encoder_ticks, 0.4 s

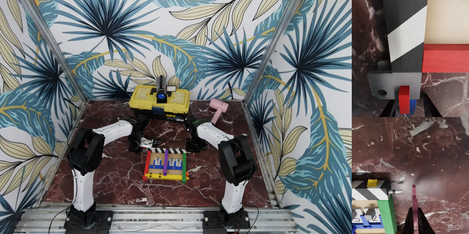R joints 22 107 74 -55 1 25, 316 -176 53, 1 0 -100, -5 -100 0, 4. L joints -26 119 83 -53 -1 66, 345 135 16, 0 1 -100, -100 5 0, 35. Camera -109 -63 898, 62 -1 -79, 0 -100 2
2303,3263,2889,1417,2059,2332,4,1748,3407,2995,1444,2039,2796,35

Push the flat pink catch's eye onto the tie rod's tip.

2303,3263,2889,1417,2059,2332,0,1748,3407,2995,1444,2038,2797,4
